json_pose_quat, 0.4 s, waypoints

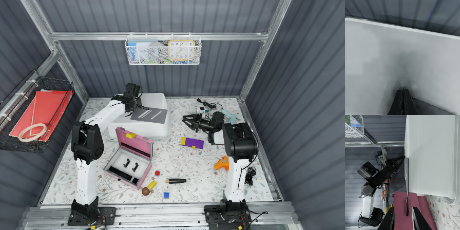R 439 -134 143, 37 93 0, -2 1 -100, 23. L 554 166 142, 65 11 -75, 18 -98 2, 0. Camera -133 -60 867, 64 0 -77, -2 -100 -1
{"right": {"position": [0.439, -0.134, 0.143], "rotation": [0.696, -0.693, 0.143, -0.126], "gripper": 0.023}, "left": {"position": [0.554, 0.166, 0.142], "rotation": [0.025, -0.932, -0.090, -0.350], "gripper": 0.000}}

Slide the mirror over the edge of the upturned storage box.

{"right": {"gripper": 0.022}, "left": {"position": [0.552, 0.137, 0.131], "rotation": [0.036, -0.939, -0.089, -0.331]}}
